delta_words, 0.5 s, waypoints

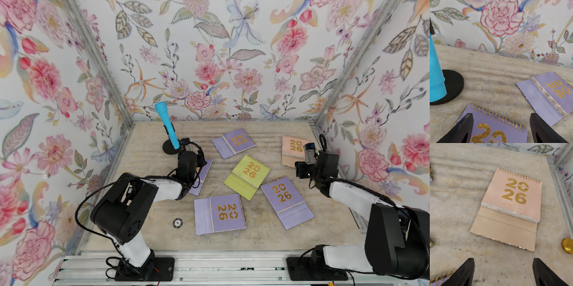R 407 697 449, 8 64 76, 99 -15 2, 63. L -95 669 506, 6 30 95, 98 -21 1, 61. Camera 798, 0 77 64, 100 0 0

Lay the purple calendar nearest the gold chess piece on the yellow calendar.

R left 18 down 18 near 51 tipnear 28 ccw 16 tipleft 12 close 7 L right 210 down 45 near 54 tipnear 29 cw 6 tipright 22 close 9
